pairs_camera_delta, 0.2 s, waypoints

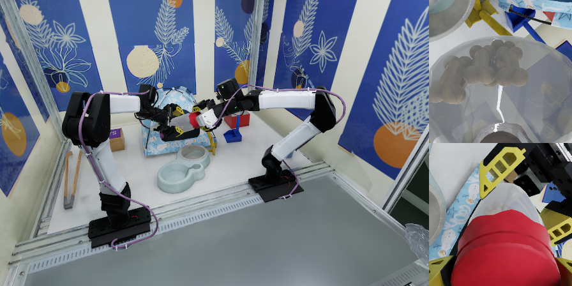R -71 -100 941, -85 24 48, -42 -85 -32, 65. L -140 -85 977, 76 23 61, -2 -93 37, 74. Camera 670, 0 -84 -55

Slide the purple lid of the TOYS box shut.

R: position x=+33 y=-4 z=-17 rotation rx=-0.2 ry=+0.3 rz=-0.7 grip=-18 | L: position x=+1 y=-1 z=-1 rotation rx=-0.1 ry=+0.2 rz=-0.3 grip=-19
